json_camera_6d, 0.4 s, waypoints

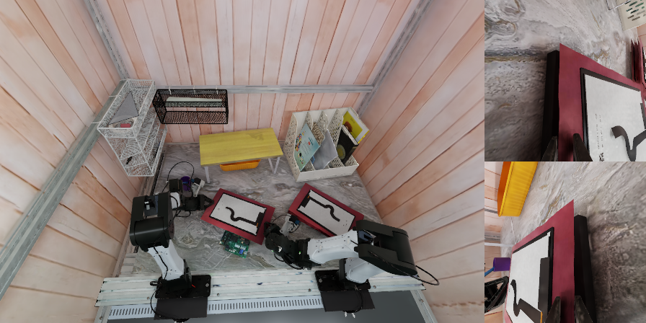R 109 276 854, -33 -30 90, 54 72 43, 12. L -147 195 934, 75 11 66, 66 -27 -70, 14. Camera 896, 2 -62 -78
{"right": {"position": [0.109, 0.276, 0.854], "rotation": [0.777, -0.625, 0.077, 0.538, 0.723, 0.433], "gripper": 0.012}, "left": {"position": [-0.147, 0.195, 0.934], "rotation": [-0.098, -0.958, 0.271, 0.658, -0.267, -0.704], "gripper": 0.014}}

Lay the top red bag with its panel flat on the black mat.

{"right": {"position": [0.113, 0.269, 0.864], "rotation": [0.788, -0.615, -0.024, 0.554, 0.691, 0.464], "gripper": 0.009}, "left": {"position": [-0.145, 0.183, 0.928], "rotation": [-0.146, -0.954, 0.262, 0.581, -0.297, -0.757], "gripper": 0.010}}
